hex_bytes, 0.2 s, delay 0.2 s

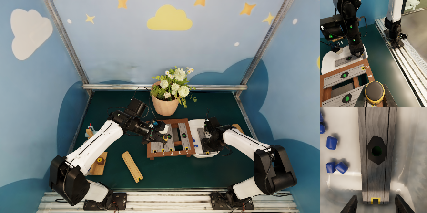R 295 846 386, -1 99 13, 100 0 8, 55. L 31 625 332, 87 47 -18, -26 11 -96, 19. Camera 890, 1 77 64, 100 -2 0

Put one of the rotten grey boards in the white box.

8468046B980280A80064A800800800800800800FF8
